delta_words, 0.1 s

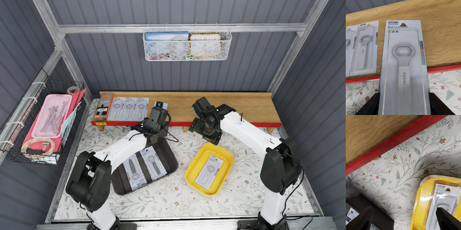R 132 759 480, -8 96 27, 87 20 -46, 86. L -82 748 539, 0 69 73, 98 14 -13, 67. Camera 902, -1 78 62, 100 1 0

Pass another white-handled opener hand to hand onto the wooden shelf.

R right 24 down 12 near 10 tipnear 2 cw 1 tipright 4 open 1 L right 6 up 12 away 40 ccw 2 tipright 5 close 13
